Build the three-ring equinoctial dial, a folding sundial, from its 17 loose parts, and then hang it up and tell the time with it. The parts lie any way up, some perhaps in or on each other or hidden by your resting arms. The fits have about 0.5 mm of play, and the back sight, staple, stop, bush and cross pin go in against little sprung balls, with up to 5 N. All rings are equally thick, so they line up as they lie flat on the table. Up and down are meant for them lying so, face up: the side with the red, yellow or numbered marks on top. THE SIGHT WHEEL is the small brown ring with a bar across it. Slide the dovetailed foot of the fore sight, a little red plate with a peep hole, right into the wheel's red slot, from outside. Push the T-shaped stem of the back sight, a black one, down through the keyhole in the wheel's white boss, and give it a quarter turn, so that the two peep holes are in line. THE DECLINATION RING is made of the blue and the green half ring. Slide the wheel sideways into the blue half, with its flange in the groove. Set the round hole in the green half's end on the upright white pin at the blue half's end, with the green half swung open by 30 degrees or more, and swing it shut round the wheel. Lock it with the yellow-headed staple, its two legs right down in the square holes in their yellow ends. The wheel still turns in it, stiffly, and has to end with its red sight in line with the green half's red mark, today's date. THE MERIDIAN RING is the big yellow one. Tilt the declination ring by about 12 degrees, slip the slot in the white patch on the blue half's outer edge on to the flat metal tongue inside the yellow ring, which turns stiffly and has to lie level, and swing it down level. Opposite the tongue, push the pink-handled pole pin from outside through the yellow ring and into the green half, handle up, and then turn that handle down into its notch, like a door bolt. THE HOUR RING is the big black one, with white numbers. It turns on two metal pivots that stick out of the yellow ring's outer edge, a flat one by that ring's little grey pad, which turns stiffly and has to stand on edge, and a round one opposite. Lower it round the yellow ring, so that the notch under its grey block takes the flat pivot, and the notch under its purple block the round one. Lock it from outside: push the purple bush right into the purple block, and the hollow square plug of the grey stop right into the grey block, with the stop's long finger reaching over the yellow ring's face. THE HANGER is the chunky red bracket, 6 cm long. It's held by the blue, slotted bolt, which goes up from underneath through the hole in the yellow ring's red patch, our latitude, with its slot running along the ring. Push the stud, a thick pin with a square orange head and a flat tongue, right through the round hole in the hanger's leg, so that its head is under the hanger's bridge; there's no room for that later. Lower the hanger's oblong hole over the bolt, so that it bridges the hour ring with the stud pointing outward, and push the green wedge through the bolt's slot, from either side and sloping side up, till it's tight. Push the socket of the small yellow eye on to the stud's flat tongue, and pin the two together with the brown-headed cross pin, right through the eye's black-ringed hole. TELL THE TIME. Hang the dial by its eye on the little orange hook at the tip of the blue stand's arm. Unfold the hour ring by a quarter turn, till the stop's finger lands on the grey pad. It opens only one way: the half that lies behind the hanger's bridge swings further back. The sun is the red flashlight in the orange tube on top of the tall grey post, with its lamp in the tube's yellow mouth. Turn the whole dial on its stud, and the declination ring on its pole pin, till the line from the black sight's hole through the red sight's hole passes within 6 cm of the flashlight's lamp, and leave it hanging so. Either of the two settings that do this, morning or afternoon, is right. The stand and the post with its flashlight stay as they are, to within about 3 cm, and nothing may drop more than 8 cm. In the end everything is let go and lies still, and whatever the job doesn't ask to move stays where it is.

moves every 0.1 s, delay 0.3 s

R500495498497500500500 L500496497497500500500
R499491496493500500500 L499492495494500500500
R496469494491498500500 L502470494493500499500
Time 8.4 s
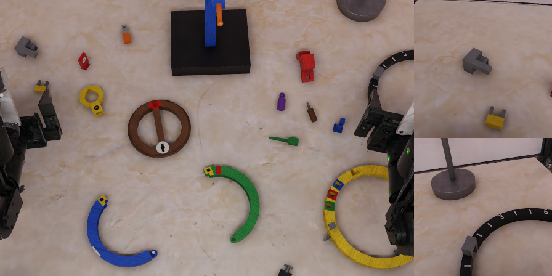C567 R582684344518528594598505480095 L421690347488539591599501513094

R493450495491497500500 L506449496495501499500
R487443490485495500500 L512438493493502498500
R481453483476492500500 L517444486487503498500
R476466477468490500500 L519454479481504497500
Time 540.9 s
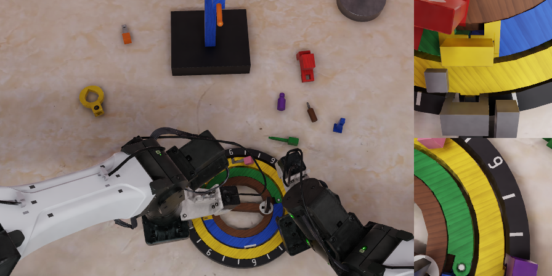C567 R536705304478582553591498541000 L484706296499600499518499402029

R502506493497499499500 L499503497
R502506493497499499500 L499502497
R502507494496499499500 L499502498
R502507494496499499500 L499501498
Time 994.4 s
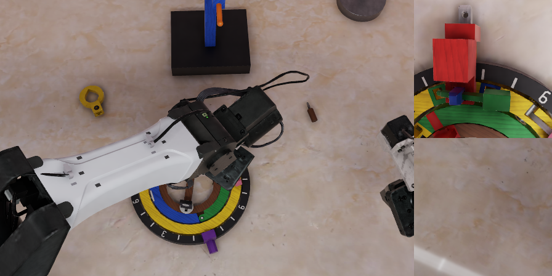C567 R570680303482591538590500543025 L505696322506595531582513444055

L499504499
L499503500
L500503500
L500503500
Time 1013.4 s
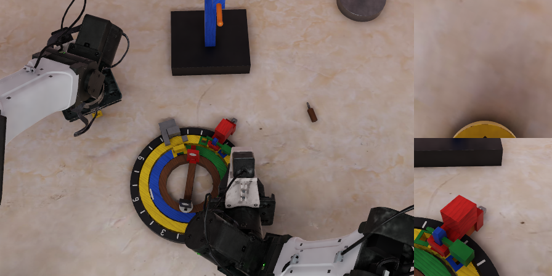C567 R513697318498539592600499503025 L447708356482592535590501543045

L542475510509520494490
L542474509510521494490
L541475506510521495490
L541477504510521495490
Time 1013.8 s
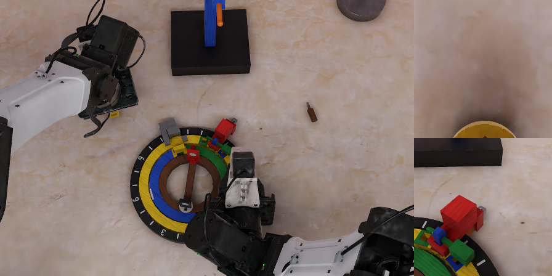C567 R513697318498539592600499503025 L457706355492592539596497527045

L541477503509520495490
L543477506510519495490
L546476508510519495490
L550475510511519495490
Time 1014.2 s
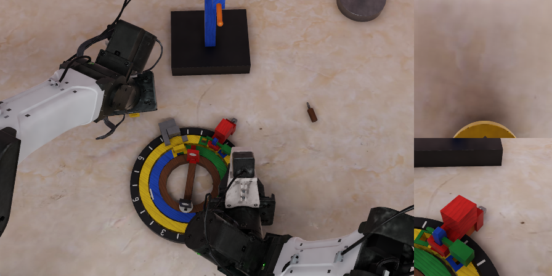C567 R513697318498539592600499503025 L469705355504590543599492507045

L553475511511519495490
L555475513512518495490
L555479512511518496490
L539485510508513497490
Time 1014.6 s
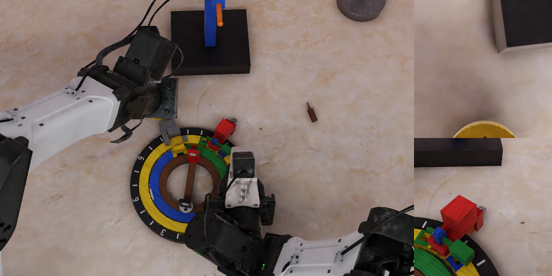C567 R513697318498539592600499503025 L481703353515588545599489488045

L539486507507513497490
L541485506508513497490
L547486506508515497490
L550488505507516498490
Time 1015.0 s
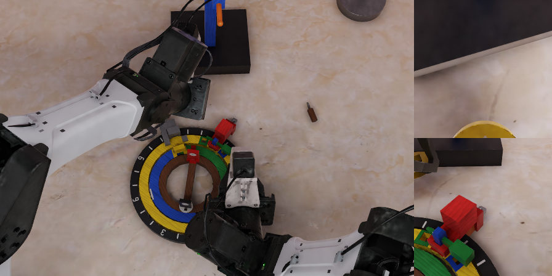C567 R513697318498539592600499503025 L495700353525584547595488472045

L546494509504515501490
L541499513502514503490
L537503513500513505490
L533507509499513506490
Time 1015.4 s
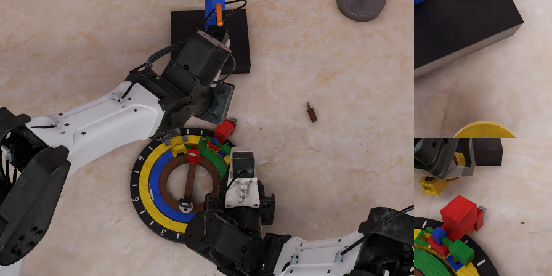C567 R513697318498539592600499503025 L506700353532583547590489459045

L523504504499510504490
L518507501499508503490
L514508501500506502490
L516508504501506502490
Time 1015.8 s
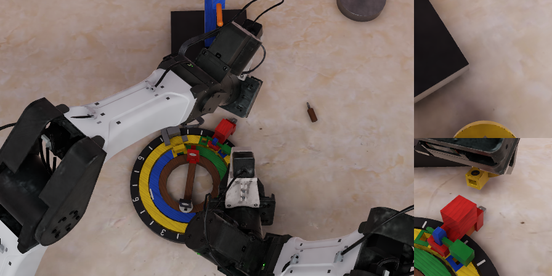C567 R513697318498539592600499503025 L517702357534584543585492448045

L514504503501505501490
L511502502501504500490
L507499501
L506500501
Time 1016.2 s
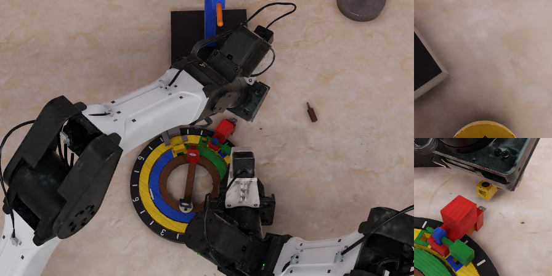C567 R513697318498539592600499503025 L520707357532586540583495444045

L506502500
L504503498
L503503496
L504501495
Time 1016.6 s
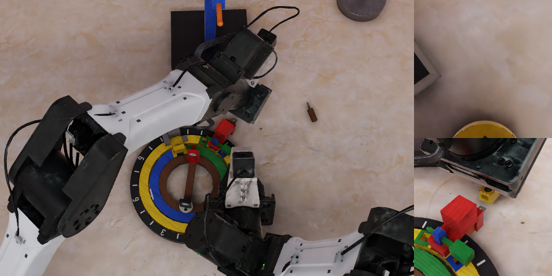C567 R513697318498539592600499503025 L521708357532586539582495443045

L504498496
L504499496
L503499496
L503499496
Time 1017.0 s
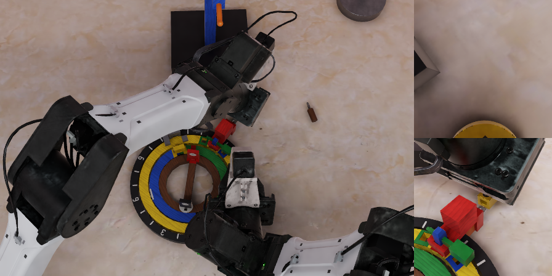C567 R513697318498539592600499503025 L520710356533585540582495443045

L503499496
L503499496
L503499496
L503499496
L503499496
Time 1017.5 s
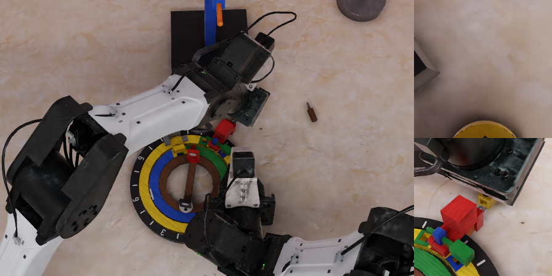C567 R513697318498539592600499503025 L520710356533585541582495443045

L502499496
L501500497
L500500498
hold
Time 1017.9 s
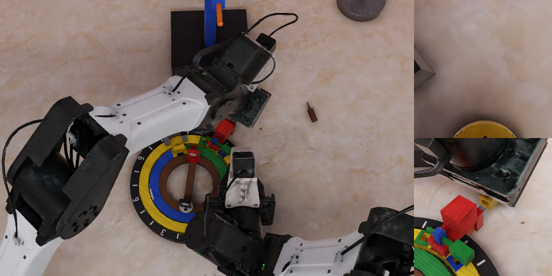C567 R513697318498539592600499503025 L521710356534585541581495442045

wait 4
L497501498498499500490
L495502497
L495502498
L495502499
L496501501
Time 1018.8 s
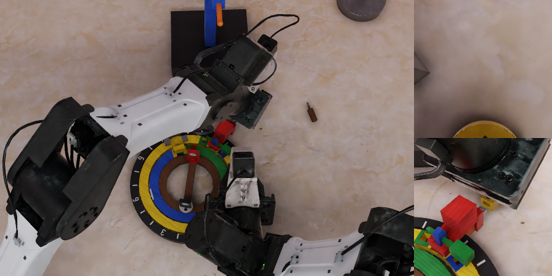C567 R513697318498539592600499503025 L521710355534585540581495442045

L496502501
L496501502
L496501502
L496501502
L496501502
L497501501
L497501501
L498501500
L498501500
hold
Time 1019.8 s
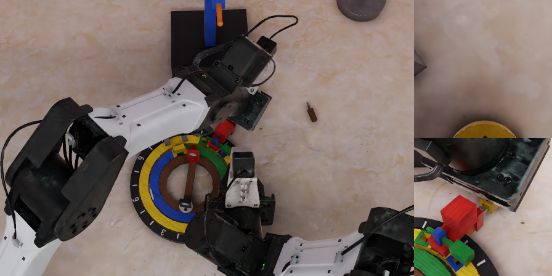C567 R513697318498539592600499503025 L521710354535585539581494442045

hold
hold
hold
hold
hold
L499501500
hold
hold
hold
hold
hold
L499501500
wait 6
L499501500500500499490
L498501500
L498501499
L498501499
L498501499
L499501498
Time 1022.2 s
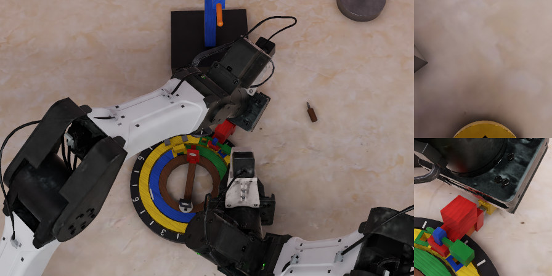C567 R513697318498539592600499503025 L521710354535585539581494442045

L499501497
L499501497
L499501496
L499501496
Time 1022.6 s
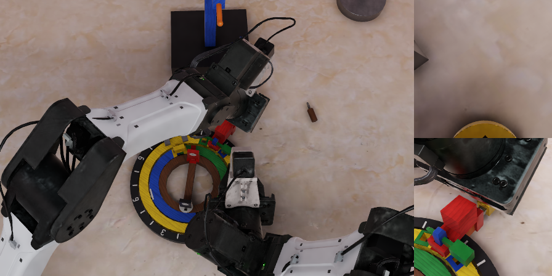C567 R513697318498539592600499503025 L520710353535585539581494442045

L500501497
L501501498
L501501498
L501501498
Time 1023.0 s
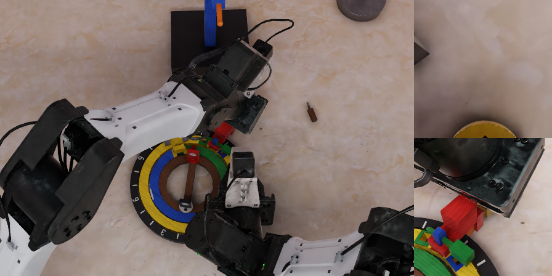C567 R513697318498539592600499503025 L520710353535585539581494442045

L501501498
L501501499
L501501498
hold
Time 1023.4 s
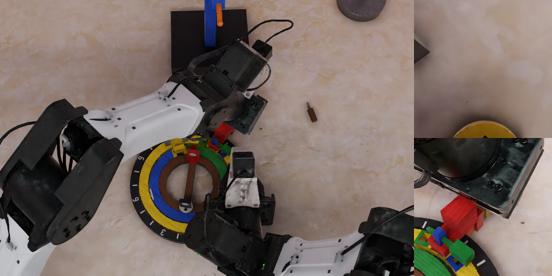C567 R513697318498539592600499503025 L519710352535585539581494442045

L499501498
L498501498501499499490
L497501498502499499490
L498501497
L498501498502500499490
L497501497502500500490
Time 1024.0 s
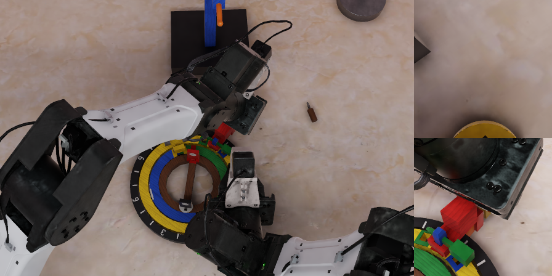C567 R513697318498539592600499503025 L519710352536584540581493442045

L497501496
L497502496502500501490
L498502497
L498502497
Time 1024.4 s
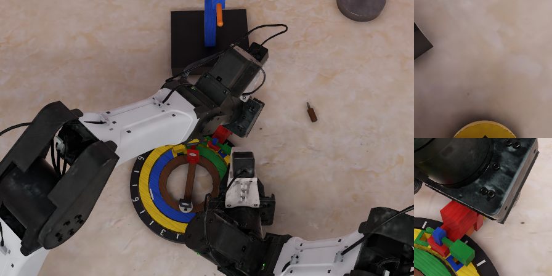C567 R513697318498539592600499503025 L518709351537583542581493442045

L498503497
L498503498
L498503498
L498503498
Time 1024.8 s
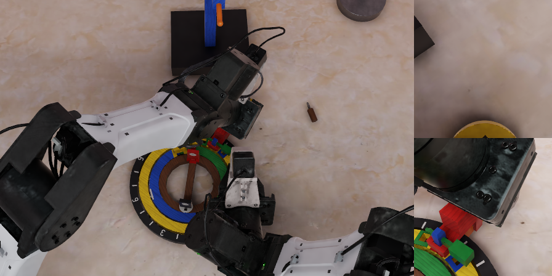C567 R513697318498539592600499503025 L518709351538582543581493442045

L498503498
L498502498
L499502498
L499502498
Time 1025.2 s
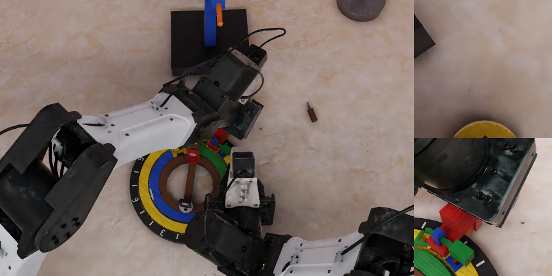C567 R513697318498539592600499503025 L518709351538582544581494442045

L499502498
L499502498
L499502498
L499502498
L499502498
L499502498
L499502498
L499502499
L499502499
L499502499
L499502499
L499502499
L499502499499500500516
L500502499499500500516
L501499502501500499511
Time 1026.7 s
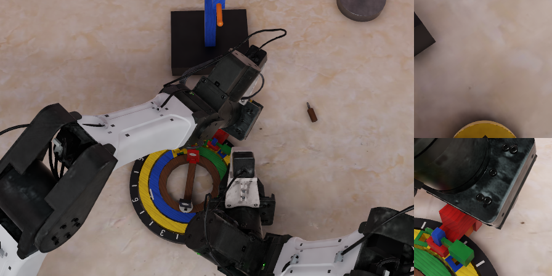C567 R513697318498539592600499503025 L518709351537582544581494442045

L500499503
L500499503
L501499503
L499495500
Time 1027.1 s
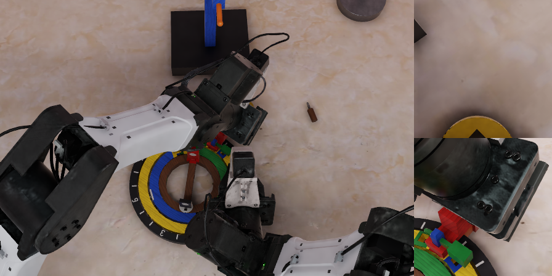C567 R513697318498539592600499503025 L518710349536583543580495441060

L497490498
L493483494
L492476491
L493469492
L497462496503499496500
L504463503505499494500
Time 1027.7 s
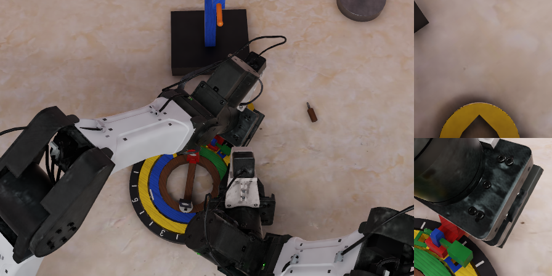C567 R513697318498539592600499503025 L516710347535584542580496441060

L510463510508499492500
L514464514509500491500
L515465516509500491500
L515465516509500491500
